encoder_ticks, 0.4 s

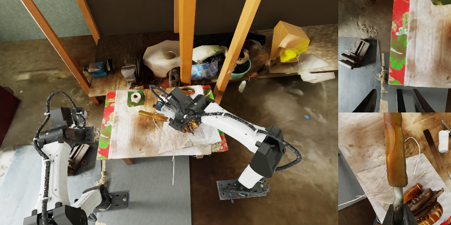R joints 44 97 87 -57 -2 -17, 285 -29 172, 27 30 -91, 87 -49 9, 13. L joints 12 66 61 -61 5 11, 256 351 173, 42 0 -91, 1 -100 0, 50. Camera -85 8 904, 50 -2 -87, -9 -100 -3
2551,3148,3040,1404,2029,1850,13,2186,2799,2745,1350,2103,2170,50

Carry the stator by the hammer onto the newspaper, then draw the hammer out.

2623,3225,3080,1510,2088,2017,0,2181,2799,2744,1348,2101,2168,50
